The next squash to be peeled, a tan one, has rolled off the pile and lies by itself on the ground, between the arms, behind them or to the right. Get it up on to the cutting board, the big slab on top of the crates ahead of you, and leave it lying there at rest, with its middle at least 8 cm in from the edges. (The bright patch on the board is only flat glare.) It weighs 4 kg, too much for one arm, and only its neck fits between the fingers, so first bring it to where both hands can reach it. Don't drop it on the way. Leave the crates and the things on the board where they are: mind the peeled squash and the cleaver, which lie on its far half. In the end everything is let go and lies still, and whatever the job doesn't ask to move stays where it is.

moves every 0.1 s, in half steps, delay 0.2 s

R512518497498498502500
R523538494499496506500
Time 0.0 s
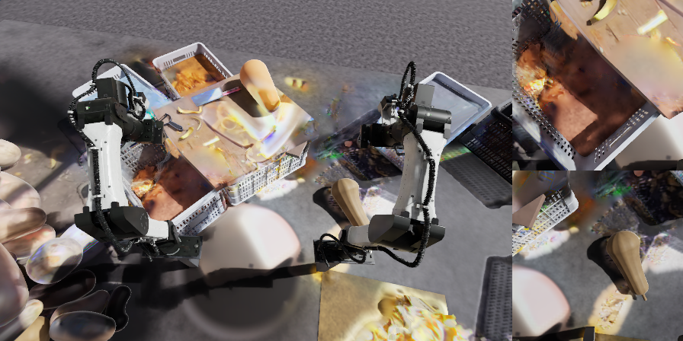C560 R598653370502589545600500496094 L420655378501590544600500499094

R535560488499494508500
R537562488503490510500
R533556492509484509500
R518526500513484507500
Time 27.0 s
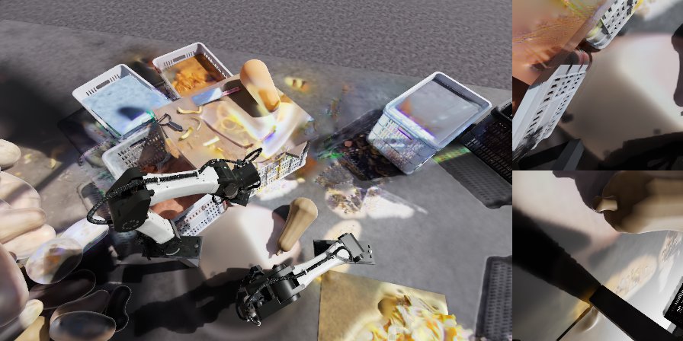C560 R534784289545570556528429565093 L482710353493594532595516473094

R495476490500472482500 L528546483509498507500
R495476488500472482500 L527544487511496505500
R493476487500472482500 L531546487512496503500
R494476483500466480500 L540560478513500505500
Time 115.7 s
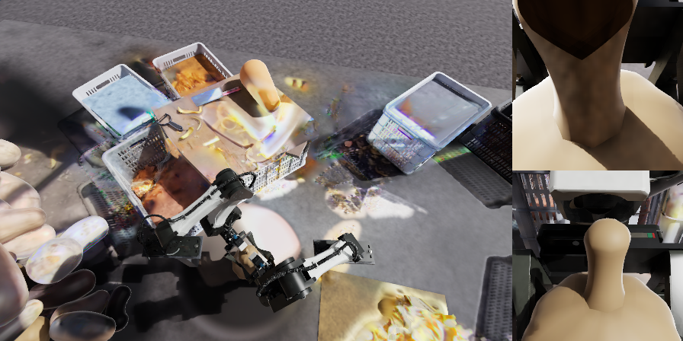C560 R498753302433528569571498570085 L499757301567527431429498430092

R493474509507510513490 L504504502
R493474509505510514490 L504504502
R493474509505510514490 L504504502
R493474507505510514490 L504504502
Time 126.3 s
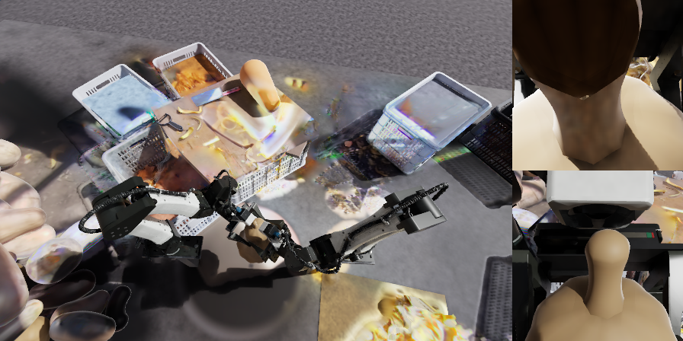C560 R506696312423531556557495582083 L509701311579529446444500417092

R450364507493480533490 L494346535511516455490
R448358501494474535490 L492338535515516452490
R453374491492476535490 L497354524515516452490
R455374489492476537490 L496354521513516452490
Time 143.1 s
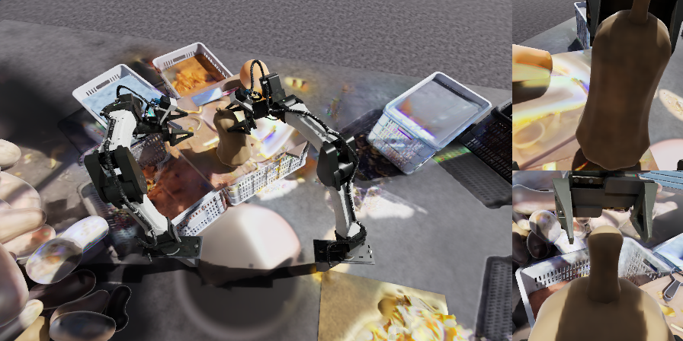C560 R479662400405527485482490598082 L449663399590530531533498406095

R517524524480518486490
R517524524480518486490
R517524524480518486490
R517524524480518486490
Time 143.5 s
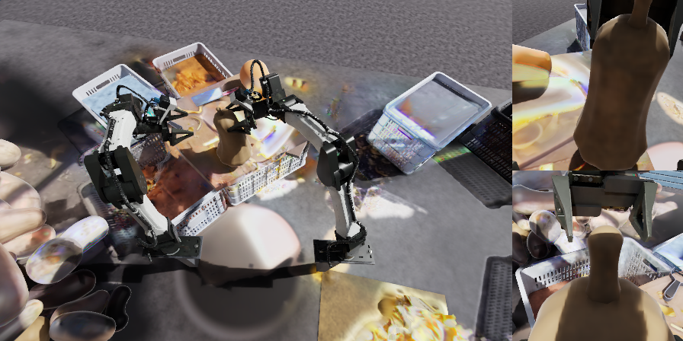C560 R479662400405527485482491598082 L449662399590529531534496406095

R517524524480518486490
R517524524480518486490
R517524524480518486490
R517524524480518486490
R517524524480518486490
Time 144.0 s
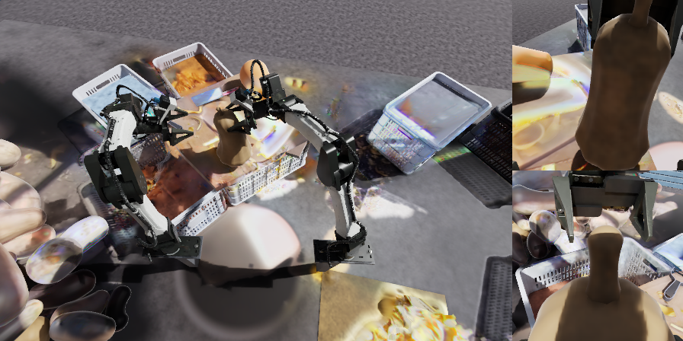C560 R479662400405527485482491598082 L449662400590529531534497406095

R513524531476522486490
R510524539474526485490
R505522552468536483490
R501520566464544484490
R497520583456554482490
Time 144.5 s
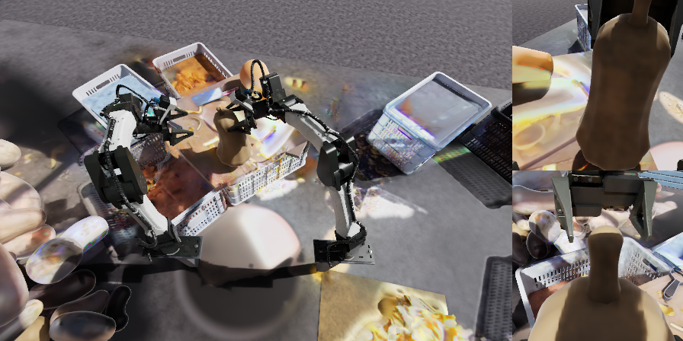C560 R479662401405527486483491598082 L449662400590529532534497406095

R496520595452562485490
R498520601448566485490
R504520600447566489490
R510520597447566491490
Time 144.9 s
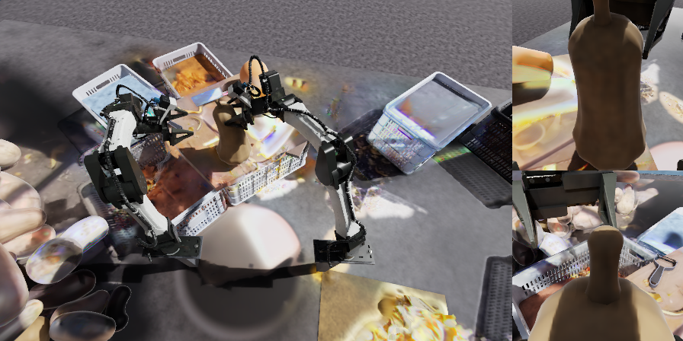C560 R478662408404529498498501600082 L449662400590529532534497406095

R515520589449562495490
R516518579452560499490
R517514569454554501490
R516514557458550502490
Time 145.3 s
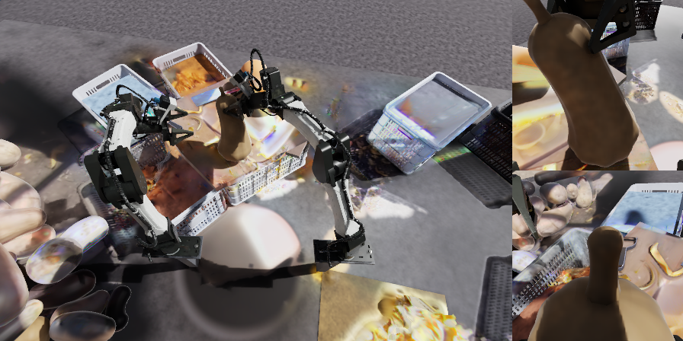C560 R480665423408534521529520594082 L449662400590529532534497406095

R511508545462544506490
R505504532466540506490
R505502528470538505490
R506504534473546507490
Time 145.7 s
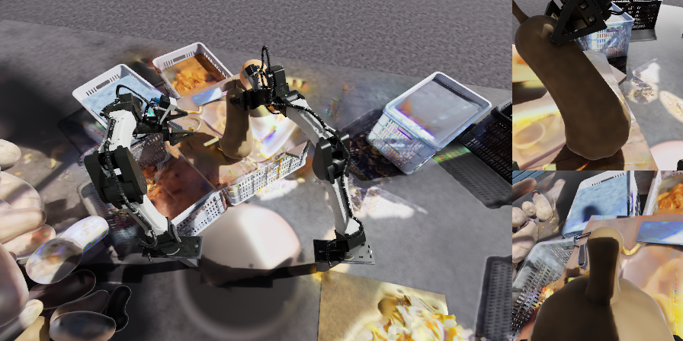C560 R487669435416540538552537577082 L449662400590530532534497406095

R517510543469554509490
R525518544465558512490
R535524545463562514490
R543532544461562514490
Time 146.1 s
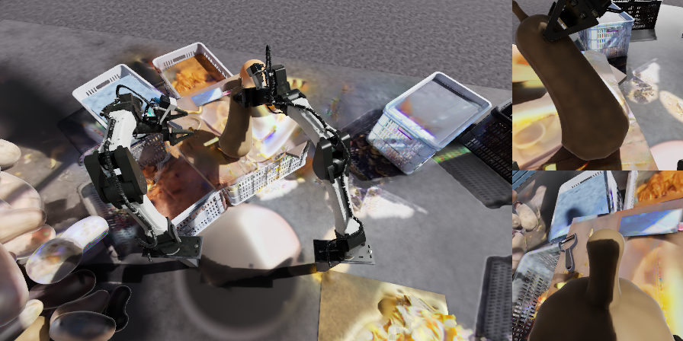C560 R491670439423544546563545563082 L449662400590530532534497406095

R549536541459562514490
R552540535461560514490
R553544527461558514490
R552548519463556512490
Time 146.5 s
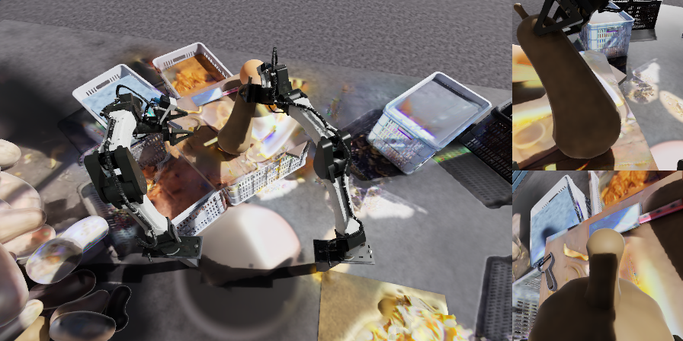C560 R497673444433548556573554542082 L449662400590530532534498406095

R552548513465556510490
R544548501467552508490
R542544494470548503490
R539542488472546501490
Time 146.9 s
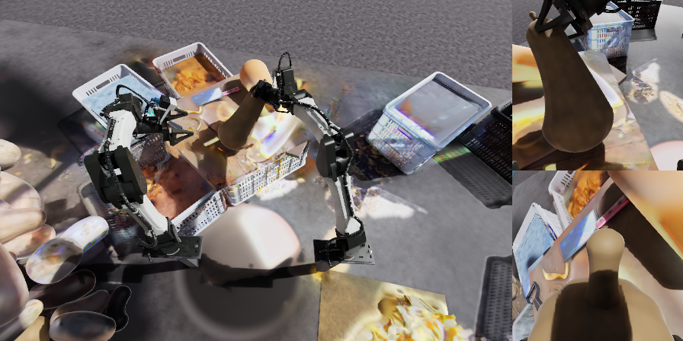C560 R508679450445554563575566509082 L449662400590530532534498406095

R532536479474540499490
R525530473476536499490
R521526468477530496490
R514520462480526498490
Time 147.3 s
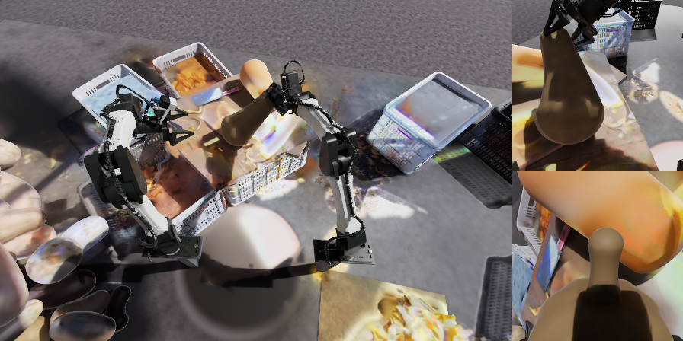C560 R521689453461564566564571470082 L449662400590530532534498406095

R512514459479526496490
R514514456476528499490
R515514452474528499490
R517516448472528501490
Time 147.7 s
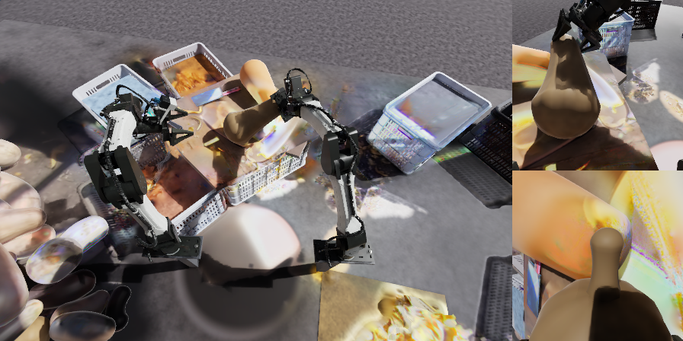C560 R528697452469571563550569448082 L449662400590530532534498406095

R519520448470530503490
R518520444470528503490
R516518444470526503490
R514518444470524505490
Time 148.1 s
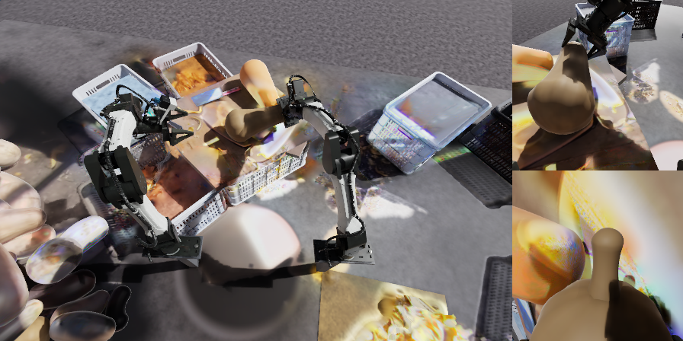C560 R534705449474578556532562428082 L449662400590530532534498406095

R512520442469522507490
R506520443471516509490
R503514449475510511490
R497504456483504508490
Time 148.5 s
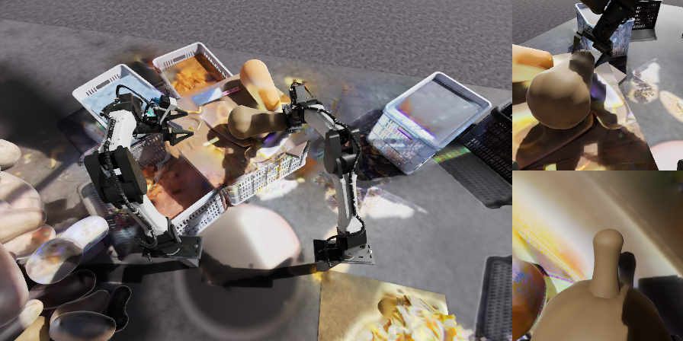C560 R538713444476585547511551415082 L449662400590530532534498406095

R499512456483504510490
R502518458481504512490
R502524458479504514490
R504528457477506512490
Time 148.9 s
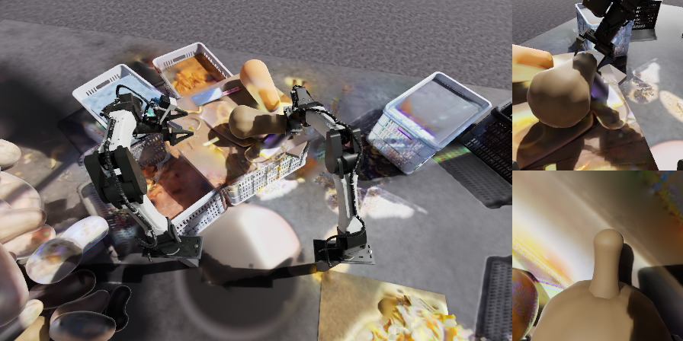C560 R539714443473584547508550414082 L449662400590530532534498406095

R504532457477506512490
R506538457477508510490
R506542457477510510490
R508544457475510509490
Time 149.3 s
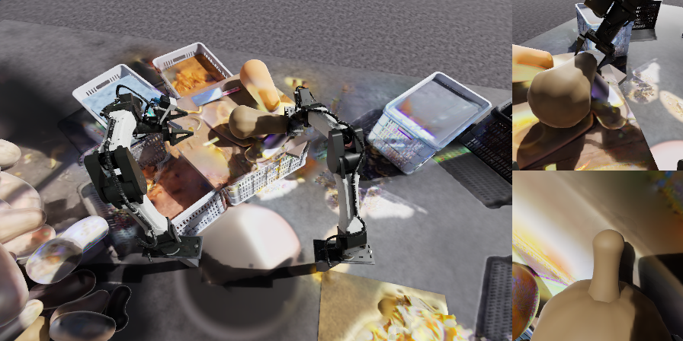C560 R539714442467582546508551415082 L449662400590530532534498406095

R508544459475512507490
R508544459474512505490
R508544459474512503490
R508544459474514501490
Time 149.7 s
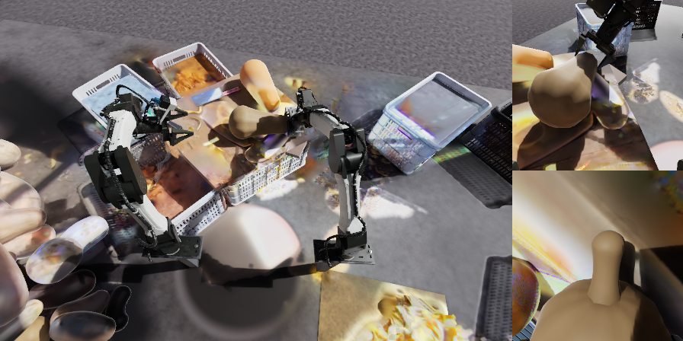C560 R539714442463581547507553415082 L449662400590530532534498406095

R508544459474514501490
R508544459474514499490
R508542459474514499490
R508542461474514499490
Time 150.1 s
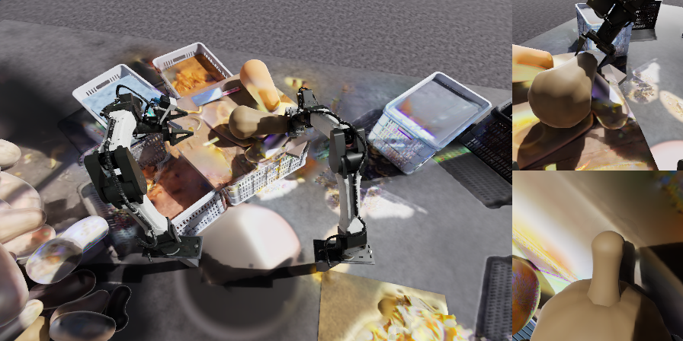C560 R539714442462580547507553415082 L449662400590530532534498406095

R508542461474514499490
R508542461474514499490
R508542461474514499490
R508542461474514499490
R508542461474514499490
R508542461474514499490
R500500500500500500490
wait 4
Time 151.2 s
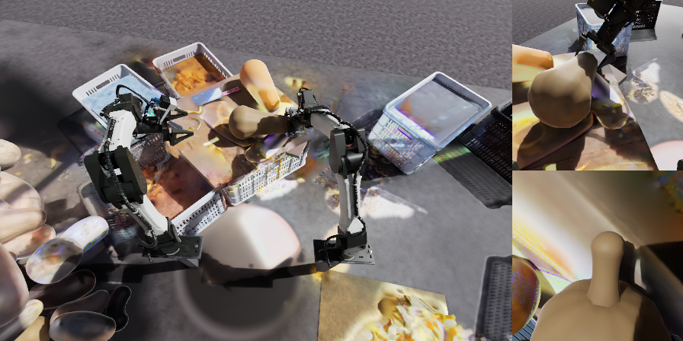C560 R539714442462580547507553415082 L449662400590530532534498406095

R502500498498502498514
R502498498498502498513
R509488491498502498511
R505470493
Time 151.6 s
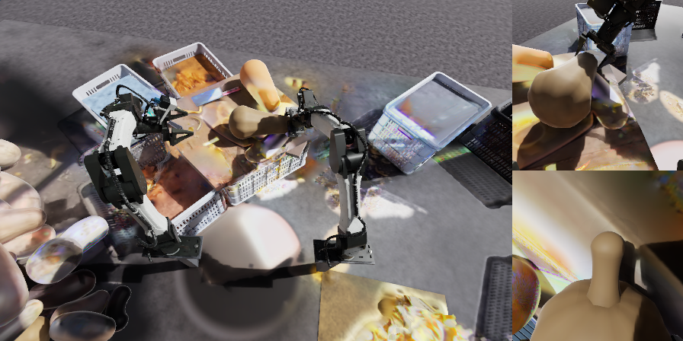C560 R539715442462580546506552415087 L449662400590530532534498406095

R507444485506498501500
R511418475506496503500
R519382468506496503500
R519348470508494503500
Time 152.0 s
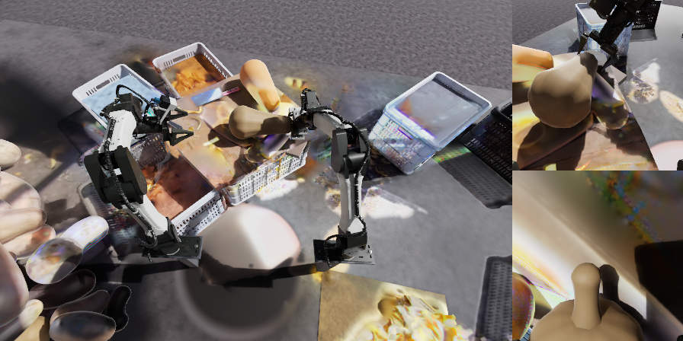C560 R544716440464582545505549413093 L449662400590530532534498406095

R495352494519492506500
R483326508525490507500
R470346523529490509500
R469362529531490511500
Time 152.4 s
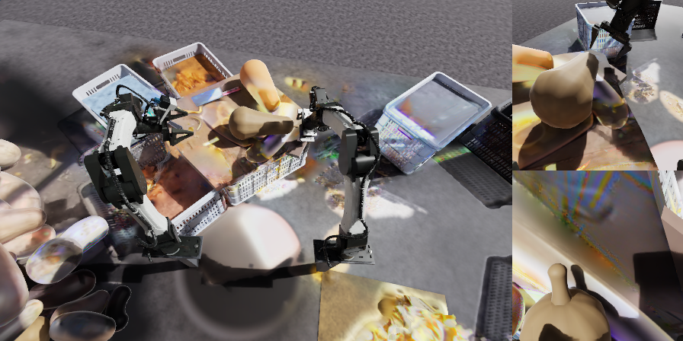C560 R552711432468587537504540409093 L449662400590530532534498406095

R474344523531490511500
R474354525529492511500
R471358531533492511500
R467376530533490511500
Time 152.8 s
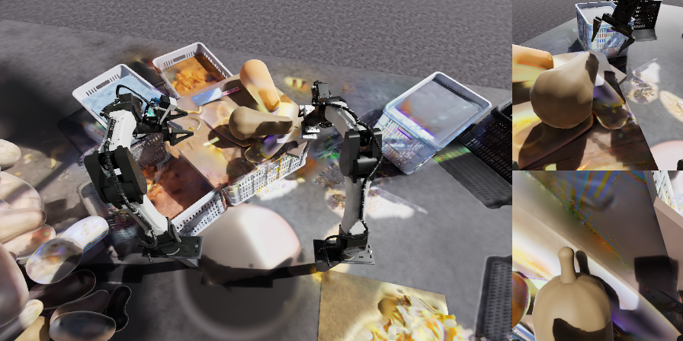C560 R552705430468588535505538408093 L449662400590530532534498406094

R464390526531490511500
R463392530533490511500
R463390534533492513500
R465396532531492511500
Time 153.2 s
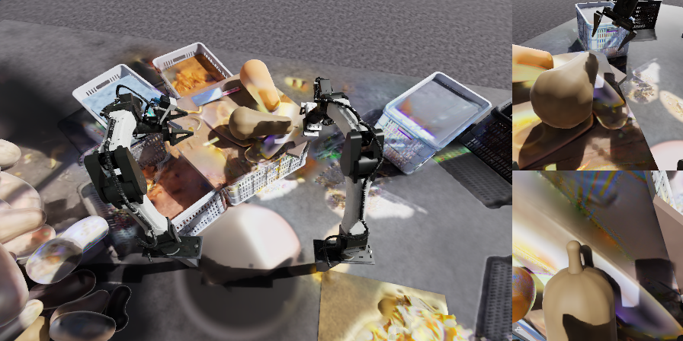C560 R553701430469588535505538408093 L449662400590530532534498406094

R473420527525494509500
R478460516517494506500
R483498508506496503500
R488516503
